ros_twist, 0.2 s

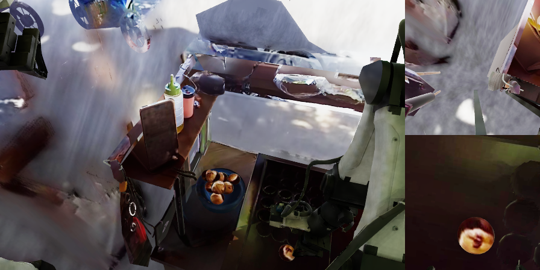R 225 -243 -194, 6 36 -93, 97 -25 -4, 59. L 269 269 304, 47 0 -88, -2 -100 -1, 92. Camera -130 -11 542, 72 -1 -70, -4 -100 -3

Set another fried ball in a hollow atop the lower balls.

right_twist: {linear: {x: -0.016, y: 0.006, z: -0.012}, angular: {x: 0.02, y: 0.06, z: 0.00}}
right_gripper: {position: 0.059}
left_twist: {linear: {x: 0.000, y: 0.000, z: 0.000}, angular: {x: 0.00, y: 0.00, z: 0.00}}
left_gripper: {position: 0.092}
